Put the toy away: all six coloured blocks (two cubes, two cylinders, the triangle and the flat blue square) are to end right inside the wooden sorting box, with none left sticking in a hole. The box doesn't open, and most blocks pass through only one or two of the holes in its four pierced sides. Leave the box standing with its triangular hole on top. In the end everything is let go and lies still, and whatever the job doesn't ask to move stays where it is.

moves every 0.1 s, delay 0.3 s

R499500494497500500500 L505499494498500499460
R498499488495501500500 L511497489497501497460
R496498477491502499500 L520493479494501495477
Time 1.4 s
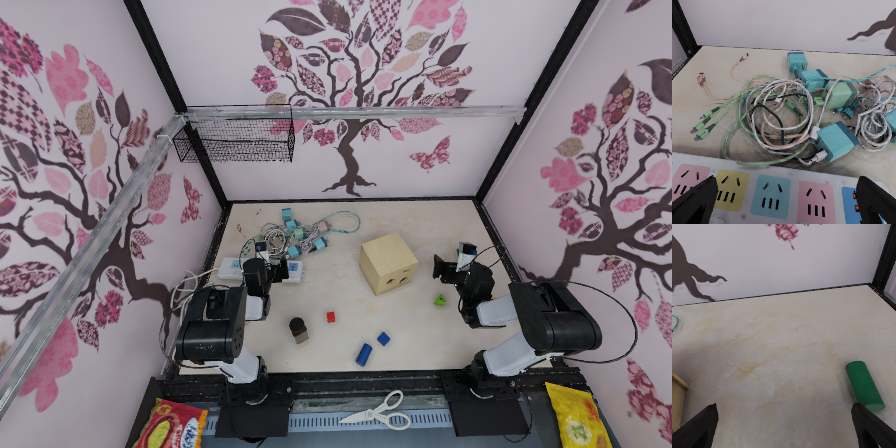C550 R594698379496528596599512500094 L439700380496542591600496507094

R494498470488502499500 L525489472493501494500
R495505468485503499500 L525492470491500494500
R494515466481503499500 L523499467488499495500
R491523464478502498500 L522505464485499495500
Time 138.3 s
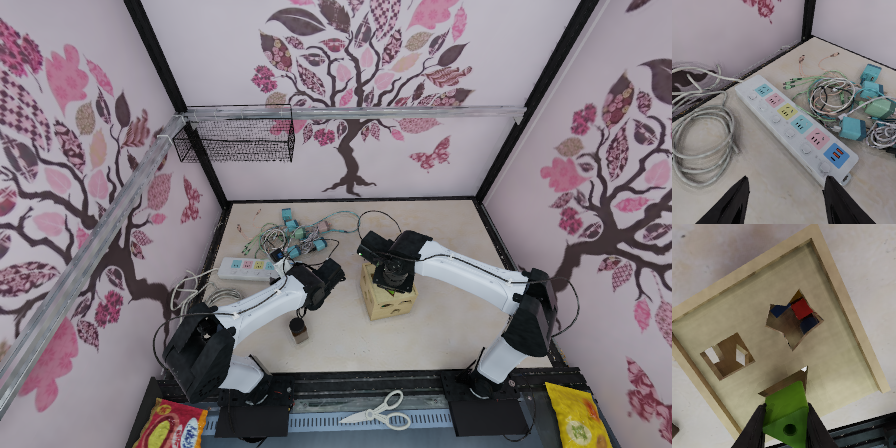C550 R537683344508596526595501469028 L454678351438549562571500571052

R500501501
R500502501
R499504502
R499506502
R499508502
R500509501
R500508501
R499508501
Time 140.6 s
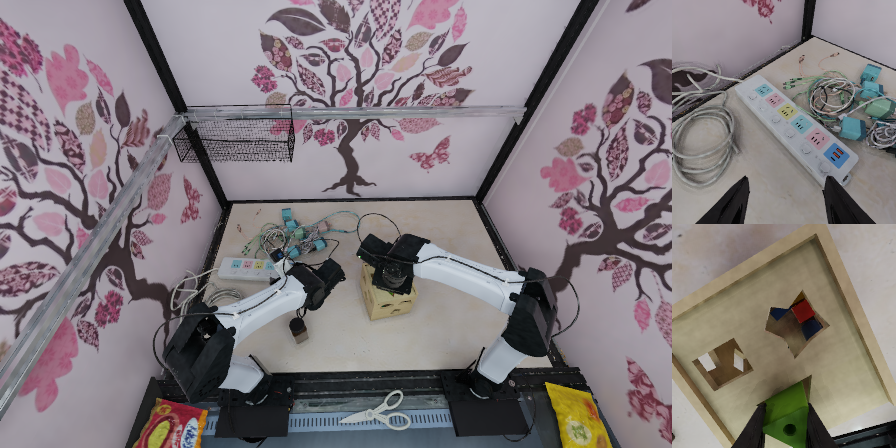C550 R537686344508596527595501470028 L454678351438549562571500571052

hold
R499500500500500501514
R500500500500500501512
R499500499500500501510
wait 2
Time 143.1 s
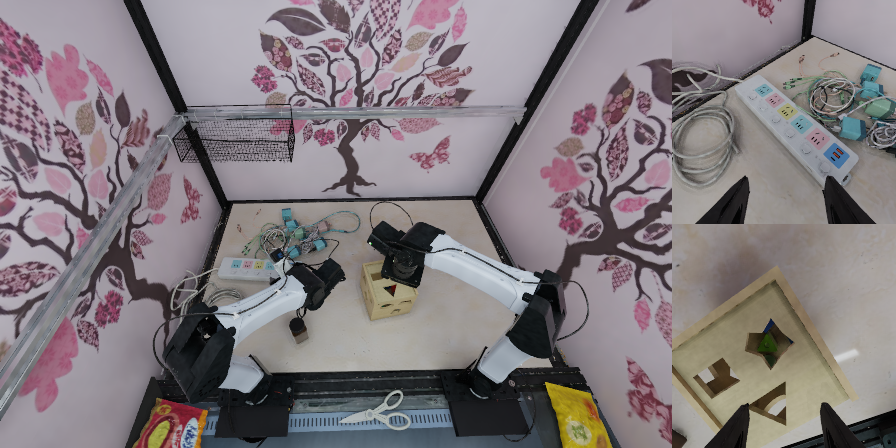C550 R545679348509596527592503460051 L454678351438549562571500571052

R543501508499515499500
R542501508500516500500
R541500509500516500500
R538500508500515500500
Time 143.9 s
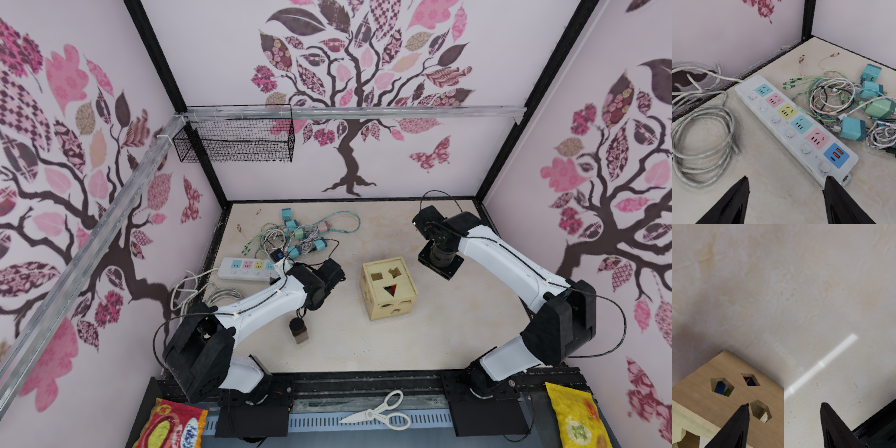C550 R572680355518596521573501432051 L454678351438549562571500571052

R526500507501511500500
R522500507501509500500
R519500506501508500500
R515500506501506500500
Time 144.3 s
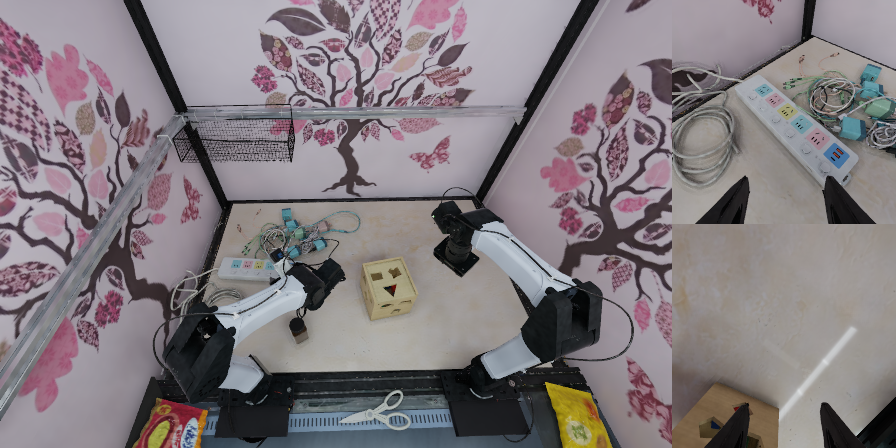C550 R585681357521596517560500420051 L454678351438549562571500571052

R511500506500505500500
R509501506500504500500
R508501506500504500500
R509501506500504500500
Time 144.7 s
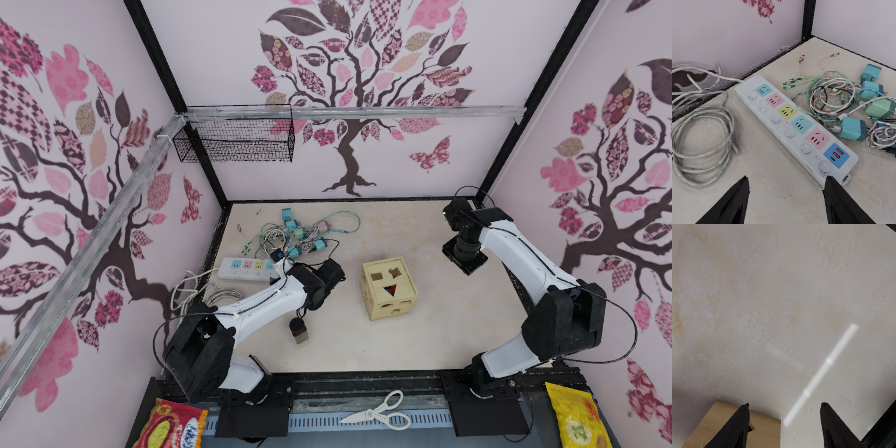C550 R592681359523596515552501415051 L454678351438549562571500571052

R509500507500504500500
R508500507500503500500
R505500507
R502499507
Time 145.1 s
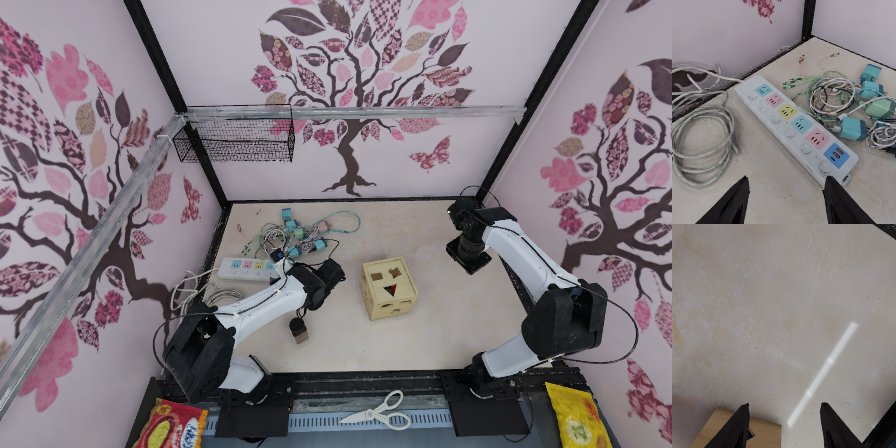C550 R595681359523596514549501413051 L454678351438549562571500571052

R500498507
R500498507
R500498506
R500499505
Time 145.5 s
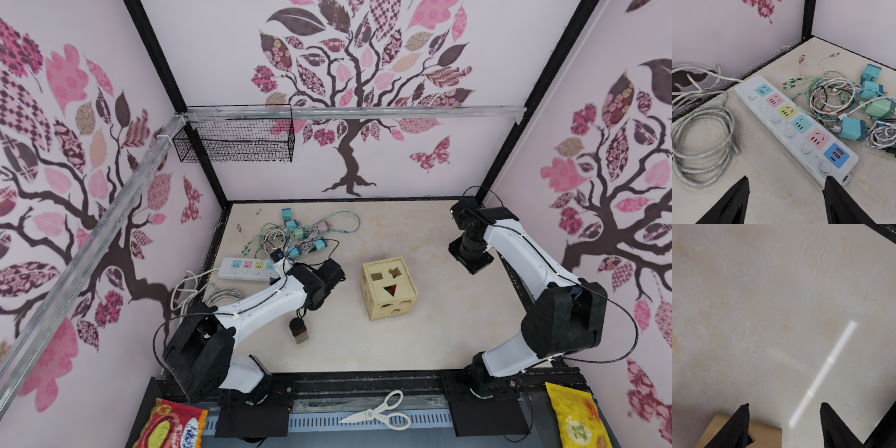C550 R596681359524596513547501412051 L454678351438549562571500571052

R500499503
hold
hold
hold
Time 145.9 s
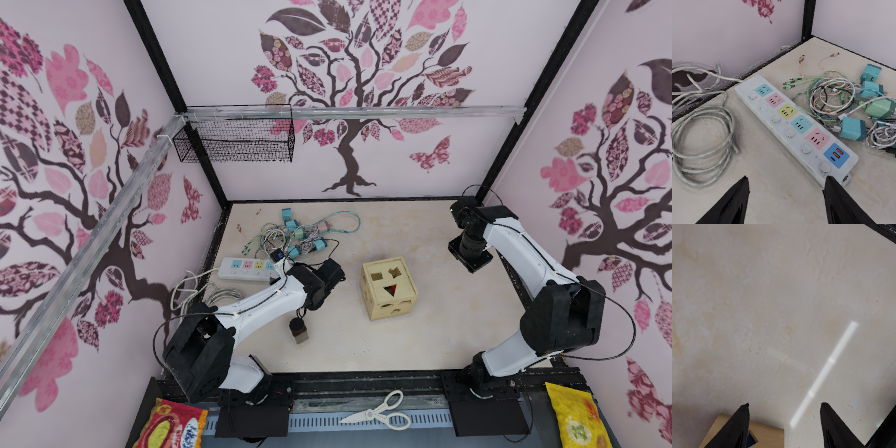C550 R596681360524596514547501412051 L454678351438549562571500571052

hold
hold
hold
hold
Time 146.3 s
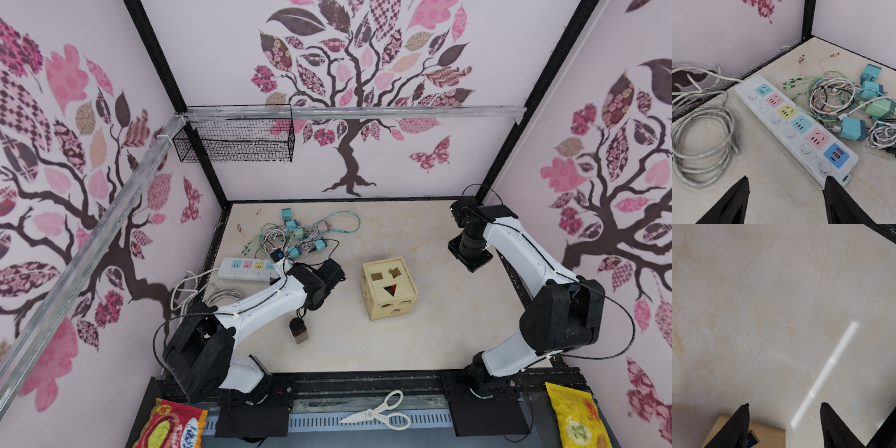C550 R596681361524596514547501411051 L454678351438549562571500571052

hold
hold
hold
hold
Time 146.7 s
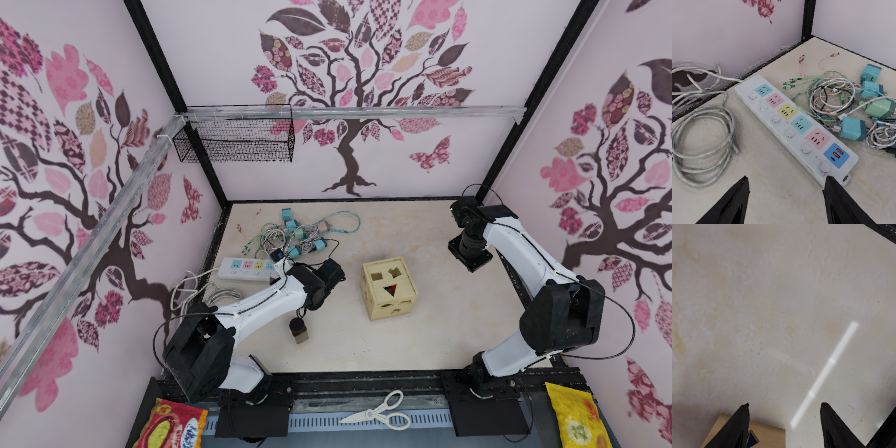C550 R596681361524596514547501412051 L454678351438549562571500571052

hold
hold
hold
hold
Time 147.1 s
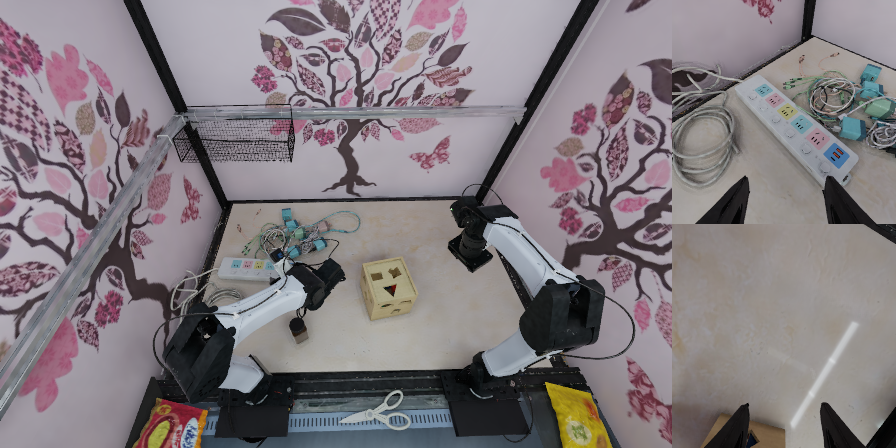C550 R596681361524596514547501412051 L454678351438549562571500571052

done
